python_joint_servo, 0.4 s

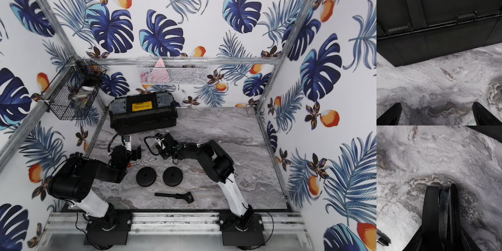R joints 46 128 81 -2 0 0, 386 93 15, 45 47 -76, 72 -70 0, 40. L joints -9 94 19 49 -8 1, 378 272 69, 91 2 -42, -2 -100 -8, 92. Camera -125 -60 894, 63 0 -78, 0 -100 0
right.servo_j([0.799, 2.231, 1.420, -0.041, -0.001, 0.004])
right.gripper.move(0.040)
left.servo_j([-0.150, 1.649, 0.340, 0.863, -0.146, 0.017])
left.gripper.move(0.092)

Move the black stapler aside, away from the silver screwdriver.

right.servo_j([0.685, 2.097, 1.573, -0.411, -0.107, -0.125])
right.gripper.move(0.019)
